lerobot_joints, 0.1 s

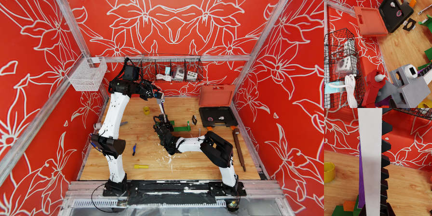R joints 59 117 67 35 59 -1, 383 44 157, 99 -3 -13, 0 -97 24, 18. L joints -14 110 136 -69 35 99, 417 92 377, 43 -71 -55, -56 28 -78, 27. Camera -138 59 881, 65 1 -76, 0 -100 -1
{"right_j1.pos": 59.2, "right_j2.pos": 117.2, "right_j3.pos": 66.9, "right_j4.pos": 34.9, "right_j5.pos": 58.8, "right_j6.pos": -0.7, "right_grip.pos": 19, "left_j1.pos": -14.2, "left_j2.pos": 109.9, "left_j3.pos": 135.9, "left_j4.pos": -68.9, "left_j5.pos": 35.4, "left_j6.pos": 99.0, "left_grip.pos": 28}

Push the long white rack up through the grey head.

{"right_j1.pos": 59.2, "right_j2.pos": 115.5, "right_j3.pos": 67.7, "right_j4.pos": 38.9, "right_j5.pos": 59.7, "right_j6.pos": -1.0, "right_grip.pos": 0, "left_j1.pos": -14.2, "left_j2.pos": 110.0, "left_j3.pos": 135.8, "left_j4.pos": -69.6, "left_j5.pos": 35.7, "left_j6.pos": 99.0, "left_grip.pos": 28}
